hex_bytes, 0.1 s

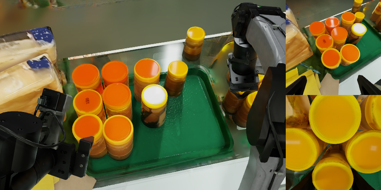R 276 624 419, 21 98 -2, -8 -1 -100, 59. L -148 486 211, 22 66 71, 95 0 -30, 92. Camera 728, 0 85 53, 100 0 0

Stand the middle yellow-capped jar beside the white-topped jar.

7F580674581B7F88038B2800800800800800800000
